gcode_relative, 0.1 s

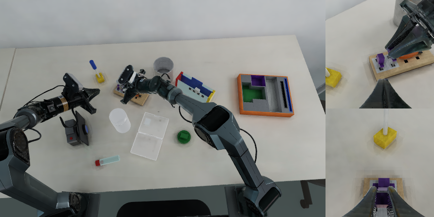R 460 146 61, 38 70 -60, 88 -48 -1, 13. L 409 241 112, 57 -65 -51, -76 -65 -1, 0. Camera 10 -5 860, 39 -1 -92, -5 -100 -1

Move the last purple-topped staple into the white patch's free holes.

T1 G91 G1 X2.4 Y-1.9 Z-0.3 A0.0 B0.0 C0.0 S0.0
